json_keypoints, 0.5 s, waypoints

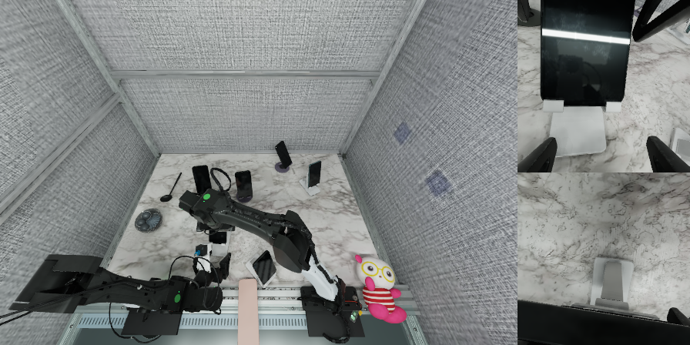R 227 105 116, 19 6 -98, 4 -100 -6, 92. L 136 101 57, 85 -30 -43, -20 -94 26, 79. Camera -54 -54 791, 63 0 -77, 0 -100 0
{"right": {"points": [204.0, 97.5, 233.6, 225.3, 160.9, 119.3, 229.3, 49.3, 112.9]}, "left": {"points": [33.5, 136.8, 109.2, 125.8, 54.3, 70.2, 145.4, 147.7, 44.4]}}

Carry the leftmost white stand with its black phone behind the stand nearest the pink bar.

{"right": {"points": [209.6, 99.7, 232.5, 231.5, 163.2, 118.3, 234.7, 51.1, 111.8]}, "left": {"points": [46.2, 129.0, 93.1, 145.7, 60.7, 45.6, 158.1, 157.9, 34.1]}}
